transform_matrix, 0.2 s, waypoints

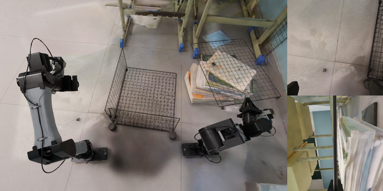R 208 -545 214, 96 -27 -2, -1 6 -100, 3. L 277 356 317, 46 -1 -89, 2 -100 1, 92. Camera -128 19 960, 46 -3 -89, -5 -100 0
right matrix: -0.275 -0.007 0.961 0.208 -0.960 0.058 -0.274 -0.545 -0.054 -0.998 -0.023 0.214; gripper: 0.003
left matrix: 0.888 0.015 0.460 0.277 0.020 -1.000 -0.006 0.356 0.460 0.015 -0.888 0.317; gripper: 0.092

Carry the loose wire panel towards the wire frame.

right matrix: -0.283 0.009 0.959 0.207 -0.958 0.030 -0.284 -0.547 -0.031 -1.000 0.000 0.245; gripper: 0.000
left matrix: 0.887 0.015 0.461 0.277 0.020 -1.000 -0.006 0.356 0.461 0.014 -0.887 0.318
